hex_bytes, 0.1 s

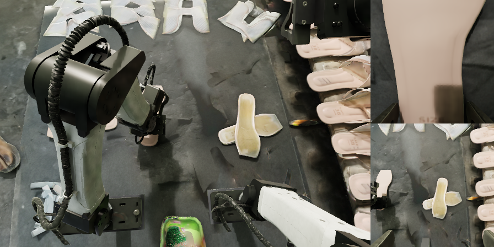R 210 246 235, -1 88 47, 100 -2 6, 94. L -109 716 220, -5 97 23, 100 5 0, 72. Camera 749, 3 95 30, 100 -3 0

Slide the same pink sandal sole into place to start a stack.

8008008008008008000007FA7F680D8087FA7F363B
